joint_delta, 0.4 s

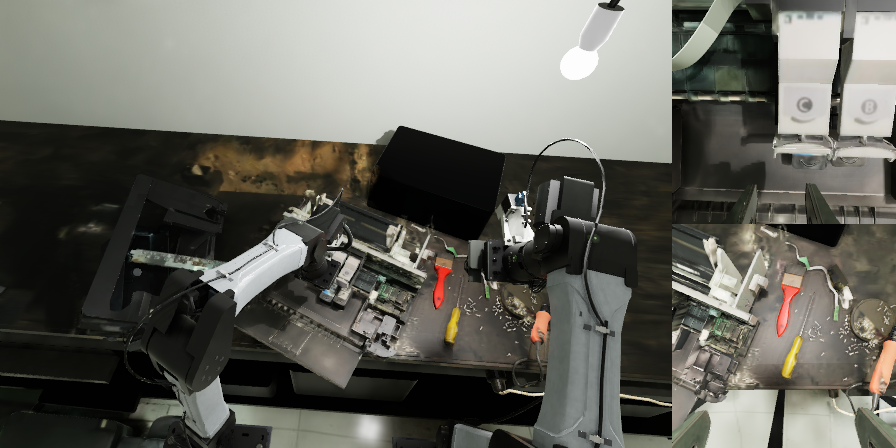R joints -12 76 98 -85 -6 -10, 270 -269 306, 47 2 -89, 0 -100 -2, 92. L joints -28 101 78 -51 -3 -5, 342 56 105, 26 -9 -96, -39 -92 -2, 31. Camera -88 11 827, 64 2 -77, 6 -100 3

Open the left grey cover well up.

L511509480520517518499
